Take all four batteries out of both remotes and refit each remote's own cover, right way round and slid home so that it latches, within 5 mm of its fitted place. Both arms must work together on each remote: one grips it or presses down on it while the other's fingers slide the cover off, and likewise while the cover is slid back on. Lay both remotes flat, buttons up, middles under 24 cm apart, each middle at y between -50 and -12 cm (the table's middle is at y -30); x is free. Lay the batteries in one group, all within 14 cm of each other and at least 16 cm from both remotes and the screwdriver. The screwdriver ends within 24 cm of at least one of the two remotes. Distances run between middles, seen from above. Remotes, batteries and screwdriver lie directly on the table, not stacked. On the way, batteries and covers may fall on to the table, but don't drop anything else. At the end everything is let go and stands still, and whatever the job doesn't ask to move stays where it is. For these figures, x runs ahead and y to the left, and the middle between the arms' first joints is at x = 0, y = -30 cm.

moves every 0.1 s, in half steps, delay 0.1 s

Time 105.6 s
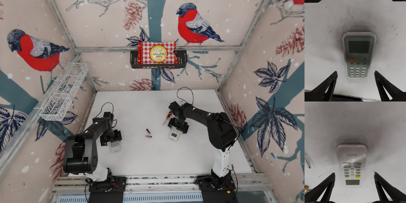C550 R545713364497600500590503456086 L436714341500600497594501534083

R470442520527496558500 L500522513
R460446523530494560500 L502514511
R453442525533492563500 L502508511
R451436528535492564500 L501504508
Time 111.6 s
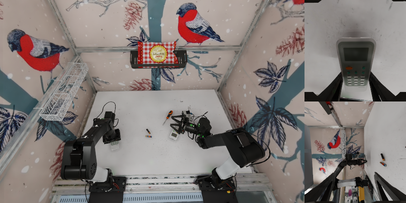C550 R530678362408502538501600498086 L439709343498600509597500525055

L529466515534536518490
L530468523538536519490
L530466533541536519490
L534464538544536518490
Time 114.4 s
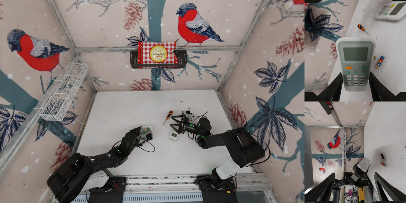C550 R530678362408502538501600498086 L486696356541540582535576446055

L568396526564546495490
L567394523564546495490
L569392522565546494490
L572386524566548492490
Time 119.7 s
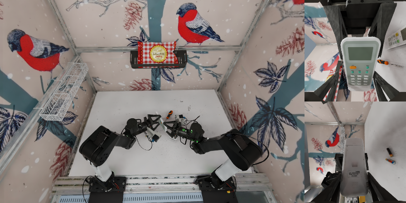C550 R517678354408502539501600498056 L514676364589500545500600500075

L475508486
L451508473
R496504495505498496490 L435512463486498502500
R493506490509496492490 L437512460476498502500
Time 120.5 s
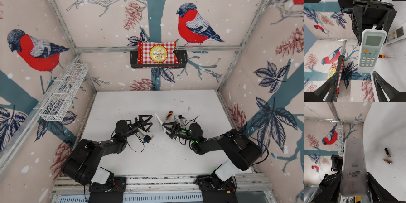C550 R516681353407506537507600504056 L501670360587502550503600491075

R488510473522494481490 L471568475425486506500
R488506476523494480490 L470566477424482505500
R488508476523494480490 L469562481426478504500
R490510477523494480490 L470554483428476503500
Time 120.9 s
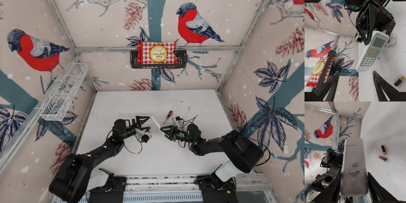C550 R514684348406512532517598513056 L497672356584516552505593464075

R490512480522496481490 L472546484430474502500
R490510480522496481490 L472544484433472502500
R490508480522496481490 L473544479434470501500
R490506480522496481490 L474544478436470502500
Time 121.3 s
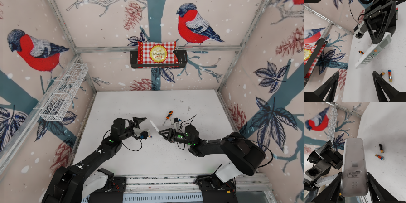C550 R512687345406518530525594522056 L493674354578529556513580441075

R492506481522496481490 L475540476437468500500
R490506483520496483490 L478536476440468500500
R490506483520496483490 L479536474441466498500
R490504483520496483490 L478536476443466499500
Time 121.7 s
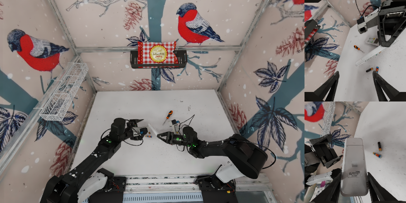C550 R510690341407524529533589531056 L490675352570541558525562426075

R489502484522496484490 L478534476444464498500
R489500484522496484490 L479532474446464499500
R488498486522496484490 L479530474447462497500
R488496486522496484490 L479528474450460497500
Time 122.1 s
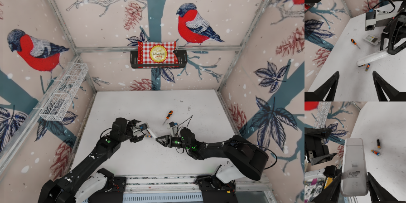C550 R509693338409531527540583539056 L487677350562552558540542419075

R488494489521496486490 L478528473451458498500
R487492490522496487490 L478528473452458497500
R485490494522496487490 L478526476454458498500
R483486492522496487490 L478526476454458498500
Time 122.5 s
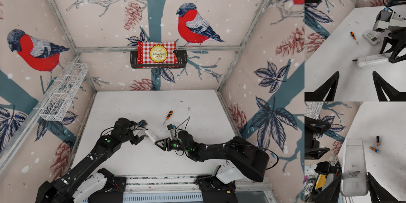C550 R508697334411537527546576546056 L486678347554562557557523421075

R480484493524496488490 L479528474456456499500
R479480494523496490490 L479532474456456499500
R481480496523496490490 L479536474456454499500
R481480496523496490490 L478534476456454499500
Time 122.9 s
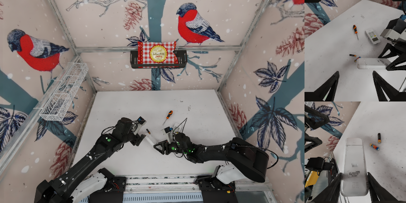C550 R506699331414543526550568554056 L484679344546570555573505432075

R481480496523496490490 L479532474457454500500
R479480494523496490490 L479532474459454501500
R481480496523496490490 L479534474459454501500
R481480496522496491490 L478536473460452503500
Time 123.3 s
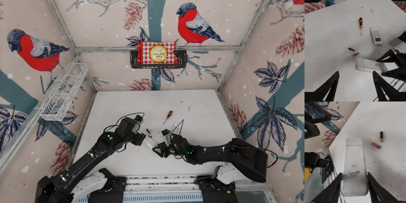C550 R505701328416548527553559561056 L483681342539577551586490450075

R481482496520498490490 L478536473460452503500
R481482496520498490490 L478534473462452504500
R479484494521498488490 L476534472462452504500
R481486496521498488490 L476534472464452505500
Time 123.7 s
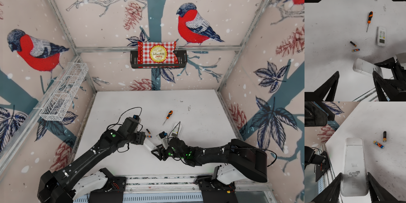C550 R503703326419552528555549568056 L482683340531584545594480473075

R481488496520498487490 L475536471464450505500
R481490498520498487490 L476536469464450508500
R482494497520498487490 L476538469464450508500
R481500496518498486490 L476538469464452508500
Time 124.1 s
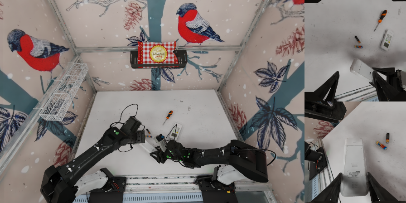C550 R502703323422554530555539574056 L481686338524589539596474500075

R484502495516498485490 L473540469466450509500
R482502497518498486490 L474540468464450511500
R482500497518498486490 L474542468464450511500
R482502497518498486490 L477542467464452511500
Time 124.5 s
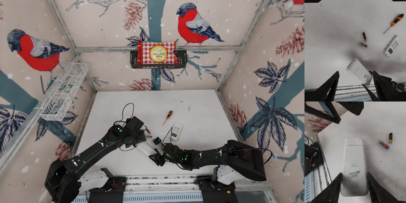C550 R500706321425558531555529578055 L480689336518593531592473527075

R484504498518498486490 L475544466466452512500
R486504499518498486490 L478546466463452512500
R487506500518500486490 L479548464463452512500
R486506502518500486490 L482548464463452512500
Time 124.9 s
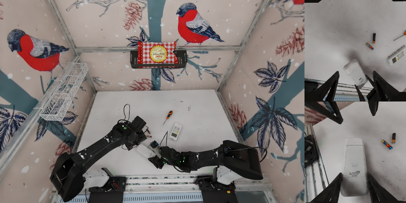C550 R499709319429562533554519582055 L480694335512597523582478552075

R486506505518500486490 L482550464463452512500
R488506506519498484490 L482550464462450514500
R490508507521498486490 L485552464462452514500
R490510507518498486490 L485552464464454515500
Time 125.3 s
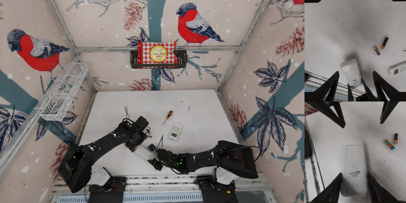C550 R498712318433565536553508585055 L481700334507599513567485573075

R491504508514500491490 L484540465469466514500
R490502510510502497490 L481536468478478513500
R488502509507504500490 L482532471483490512500
R487504508506504502490 L479534472483496512500
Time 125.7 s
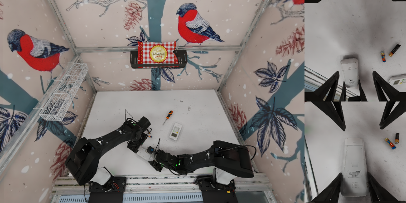C550 R499716318436567538551500586055 L482704333505600506553492584075

R487502508505504504490 L475540466482500514500
R485494506505504506490 L473538462481502516500
R488494506504504505490 L472540461481502516500
R491498506504504505490 L472540461481502516500
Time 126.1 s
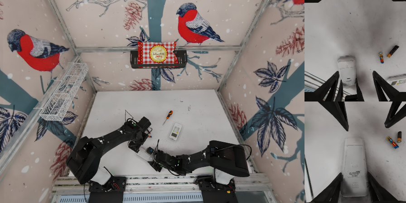C550 R498718318437567539551499586055 L482706335506600508552490585075

R492498504 L470542460481502516500
R495498504 L470538460481504516492
R496498502 L470530460481504516492
R498498503 L470528460481504516500
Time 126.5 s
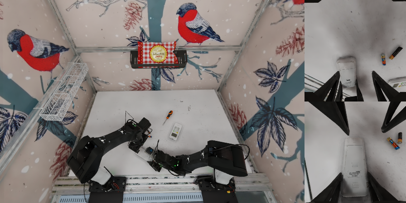C550 R498718319436566539552499586055 L482708334506600508551490585070

R498498503 L470526460481504516500
L469526459481504516500
L469526459480504517500
R499496502 L472522464482504514500
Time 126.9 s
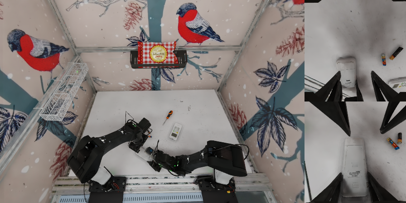C550 R497718319436565540552499585055 L482709334506600507551491585068

L479514472486504512500
R499498502499500502514 L486506479491504508500
L491502488495502504500
L495500494
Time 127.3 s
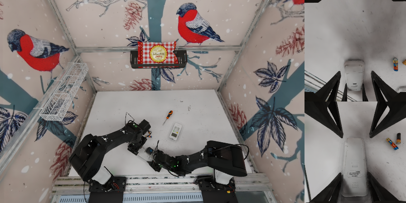C550 R497718319436565541552498585063 L479711331501600500552499585068

R503502500498500499491
R503504500498500499490
R503504500498500499494
R503504500
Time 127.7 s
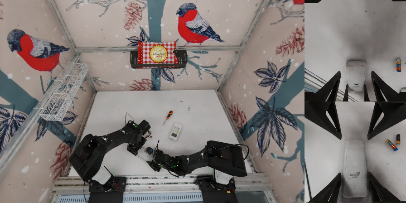C550 R497717319435564541552499585059 L479711330500600499553501585068

R504504498
R502504497
R502502497
R502502497
R502504497
R502504497
R503502500
hold
R503502500
R502502497
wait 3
R502504501 L504508498500498500516
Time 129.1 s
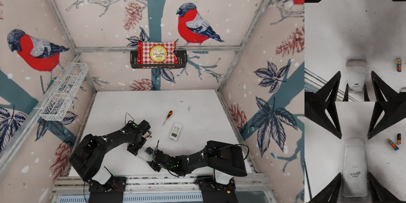C550 R497718319435565540552499585059 L479711330500600499553501585068

R500508500 L507514498500498500516
R500508500 L507514498500496500509
R500506500 L506518499
R499506502 L506520499
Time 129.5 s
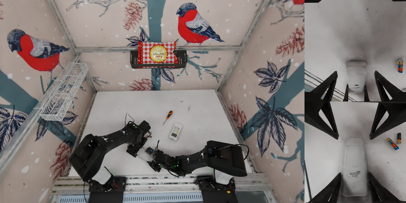C550 R497718319436565540552499585059 L479712329500600500552500585083

R497506500 L503522500
R497504500 L503524500
R496504499 L502524501
R497504500 L502518501
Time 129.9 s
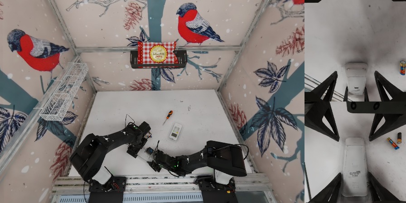C550 R497718319435565540552499585059 L479715329500600500552500586083

L503512502
R502504501 L503510502499500502484
R503504500 L503508500499500502484
R503504500 L501508498499500502491
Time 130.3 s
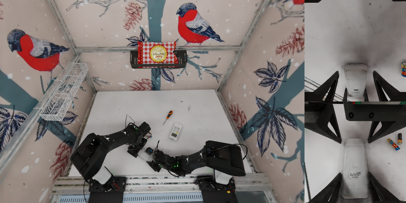C550 R497718319435564540552499585059 L479716329501600500552500586072

R503504500 L501508498
R503504500 L500508500
R503504500 L498506499
R503504500
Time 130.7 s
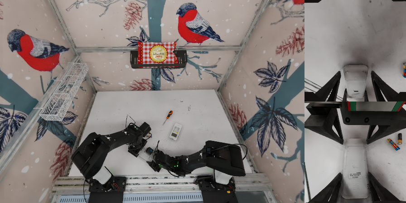C550 R497718319435564540552499585059 L479716329500600500552500585068

R503504500
R503504500
R503504500
R503504500
R503504500
R503502500
R503504500
R501504498
R501502498
R503502500
R503504500
hold
R501502498500500497481 L500500500500500500476
R503502500500500497481 L500500500500500500476
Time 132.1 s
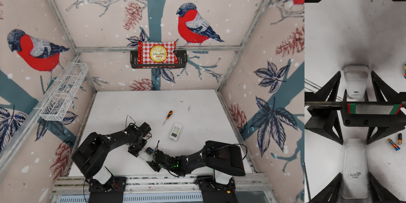C550 R497718319435564540552499585057 L479717329500600499552501586062

R503502500500500497485 L500500500500500500487
R503502500500500497485 L500500500500500500490
R503502500500500497485 L500500500500500500490
L500500500500500500490
R506506499498500493490 L496500502502500501490
R508510496496500492490 L493500502502500504490
R508510496496500492490 L488500506505500506490
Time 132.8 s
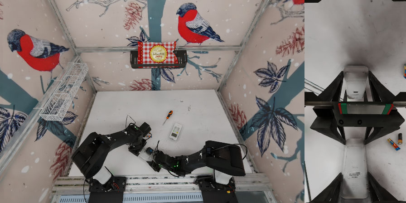C550 R497718319435564540552499585056 L479717329500600500552500586055

R508510496496500492490 L486500509506500509490
R508510496496500492490 L482500511507500510490
R509510494498500493490 L475500513508500513490
R509510494498500493490 L472500517508500513490
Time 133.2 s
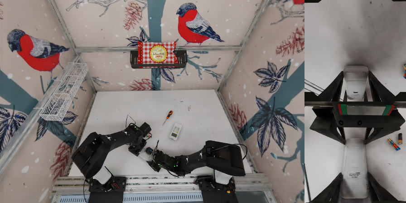C550 R497718319435565540552499585056 L479717329499600500552500585055

R510510497498500493490 L470500517508500513490
R510510497498500493490 L464500521508500513490
R510510497496500495490 L457498523506500512490
R511510496496500495490 L452498527506498509490
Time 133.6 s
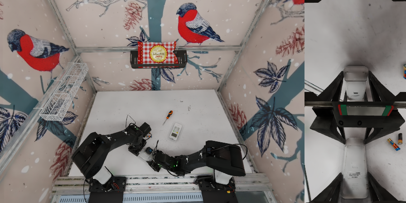C550 R496718319436565540553499585056 L478717330498600501552500585055

R508510496 L452496527502500504490
R505506496500500500490 L455496523500502500490
R503502500502500501490 L457496523498504496490
L472494517498506496490
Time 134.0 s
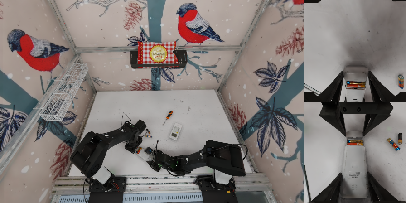C550 R497718319436565540553499585056 L471717334496600501549501587055

R504502501 L480494513499508494490
R504502501 L487494510499508494490
R504504501 L484496511498504493490
R504504501 L486496512499504494490
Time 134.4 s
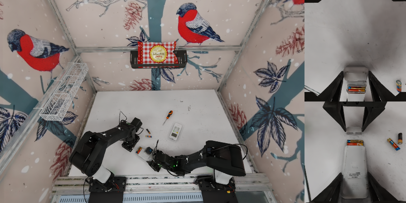C550 R497718319436565540553499585056 L467717336497600500550501586055

R503502500 L486496512499504494490
R503502500 L489498512501504496490
R504502501 L489498512
R503502500 L493498510
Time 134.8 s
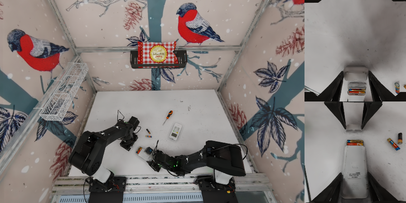C550 R497718319436565540553499585056 L465717337498600500551501586055

L497498508
L501498506
L501498506
L501498506
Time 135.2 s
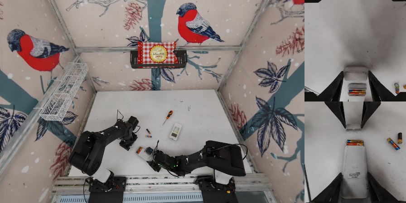C550 R497718319435565540553500585056 L464717338499600500551501586055

L501498506
L502498504
hold
hold
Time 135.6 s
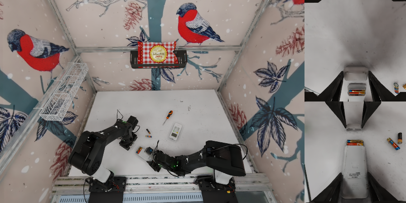C550 R497718319435565540553500585055 L464717338500600500552501586055

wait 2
L499502502
L499504502
L499508502
L500510500
L500510497
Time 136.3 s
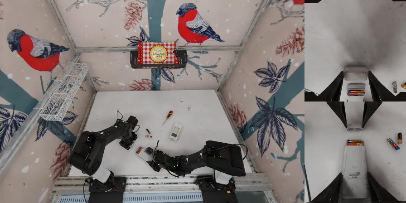C550 R497718319436565541553499585055 L464717339500600501552499586055

L496510495
L496510492496500502522
L496510492496500502522
L498508493496500502515
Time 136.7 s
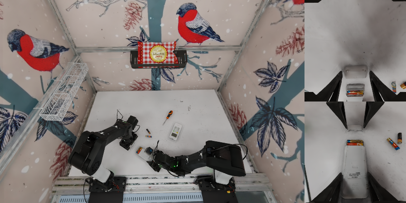C550 R497718319436565541553499585055 L465717339501600501552499586068

L498506496
L500504497
hold
L501490498
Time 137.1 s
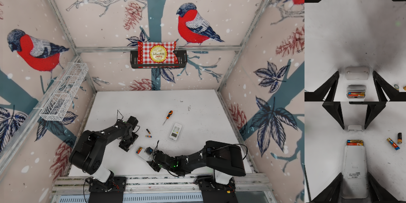C550 R497718319436565541553499585055 L464718339500600500552500586075

L502480497
L517470488
L530458483
L551456479
L558462476
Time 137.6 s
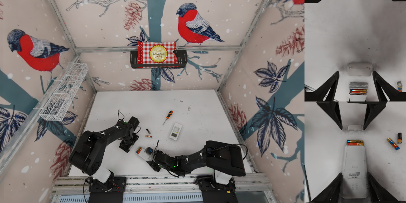C550 R497718319436565541553499585055 L466717336499600498553502585075

L550470477504494498500
L540478480501492498500
L535480487502492497500
L533480490504492498500
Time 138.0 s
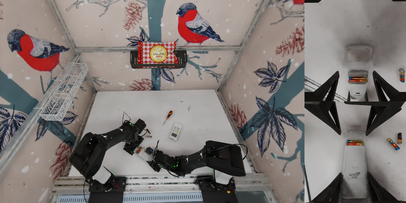C550 R497718319436565541553499585055 L474715332499600498554502584075

L528482493504494498500
L522486497504494498500
L518490499504494498500
L516492499
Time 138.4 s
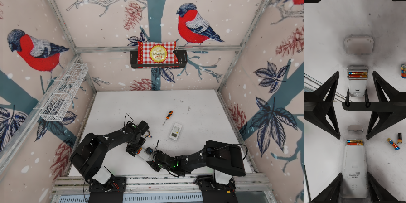C550 R497718319436565541553499585055 L477714330499600498553502585075

L513496502
L509502504
L509504504
L506508502
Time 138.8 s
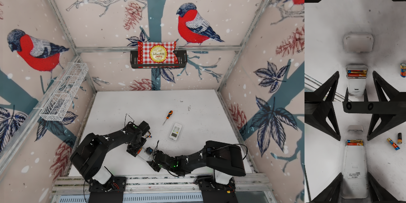C550 R497718319436565541553499585055 L478715330500600499552501586075

L504508501500500500494
L503506500500500500494
L503502500
L504500498
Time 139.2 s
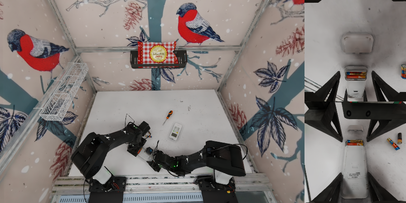C550 R497718319436565541553499585055 L478716330500600499552501586070

L504498498
hold
hold
hold
hold
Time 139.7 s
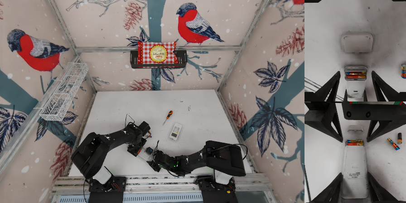C550 R497718319436565541553499585055 L478716330500600500552500585070

hold
hold
L500498500500500500465
L500498500500500500465
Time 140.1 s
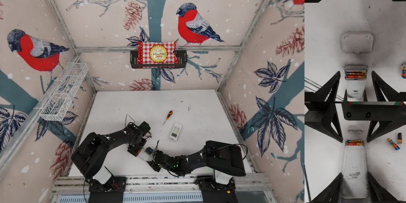C550 R497718319436565541553499585055 L479716330500600500552500586062

L500500500500500500481
L498500499500500500492
L498500499500500500492
L498500499500500500492
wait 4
L498492499
L498486499
L500476500
L498466499
L493450512
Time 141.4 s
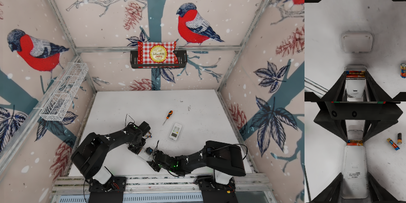C550 R497718319435565541553499585055 L479715330500600500552500586043

L488438526
L499448552
L508468572
L520484580
